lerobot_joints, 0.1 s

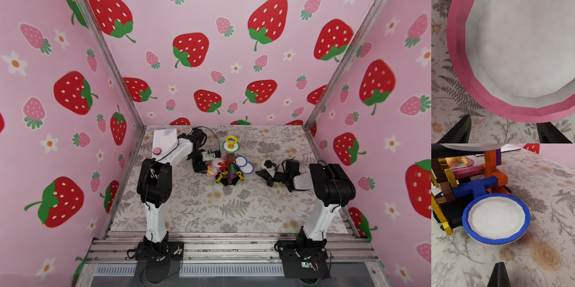R joints 0 110 36 31 -56 -39, 361 -171 32, 42 82 -38, 89 -45 2, 0. L joints -20 115 93 -60 14 60, 377 127 84, 5 -27 -96, -99 -15 -1, 71. Camera -118 62 886, 63 0 -78, -1 -100 -1
{"right_j1.pos": -0.3, "right_j2.pos": 110.3, "right_j3.pos": 36.4, "right_j4.pos": 31.1, "right_j5.pos": -56.3, "right_j6.pos": -38.9, "right_grip.pos": 0, "left_j1.pos": -19.7, "left_j2.pos": 115.2, "left_j3.pos": 93.1, "left_j4.pos": -59.8, "left_j5.pos": 13.9, "left_j6.pos": 60.4, "left_grip.pos": 74}

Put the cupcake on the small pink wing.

{"right_j1.pos": -0.3, "right_j2.pos": 110.3, "right_j3.pos": 36.4, "right_j4.pos": 31.1, "right_j5.pos": -56.3, "right_j6.pos": -38.9, "right_grip.pos": 0, "left_j1.pos": -14.0, "left_j2.pos": 108.8, "left_j3.pos": 88.0, "left_j4.pos": -55.7, "left_j5.pos": 15.8, "left_j6.pos": 59.6, "left_grip.pos": 74}
